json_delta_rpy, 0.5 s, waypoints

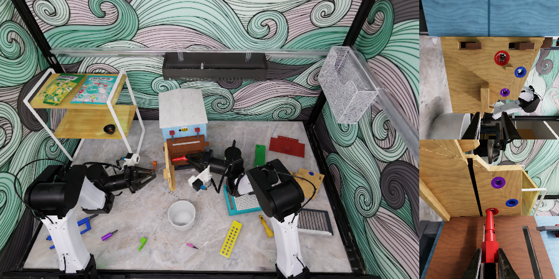R 407 21 146, 31 95 -3, 3 2 100, 18. L 343 151 134, 28 -96 1, -1 1 100, 24. Camera -124 -68 885, 65 1 -76, 1 -100 0

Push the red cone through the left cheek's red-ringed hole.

{"right": {"position": {"x": 11.5, "y": 0.9, "z": 4.1}, "rotation": {"roll": 1.6, "pitch": -2.2, "yaw": -3.1}, "grip": 0.00}, "left": {"position": {"x": 0.1, "y": 0.0, "z": -0.1}, "rotation": {"roll": 0.0, "pitch": 0.1, "yaw": 0.0}}}
